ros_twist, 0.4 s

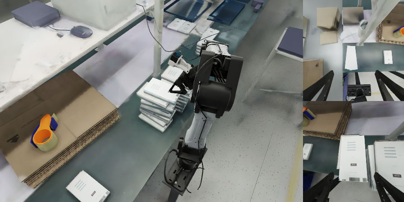R 190 -543 240, 63 17 -76, 9 -99 -14, 93. L 275 357 422, 50 -2 -87, -2 -100 1, 95. Camera -44 -4 834, 35 -53 -77, -82 -57 1

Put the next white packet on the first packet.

right_twist: {linear: {x: 0.001, y: -0.004, z: -0.002}, angular: {x: 0.00, y: 0.00, z: 0.00}}
right_gripper: {position: 0.095}
left_twist: {linear: {x: 0.000, y: 0.000, z: 0.000}, angular: {x: 0.00, y: 0.00, z: 0.00}}
left_gripper: {position: 0.095}
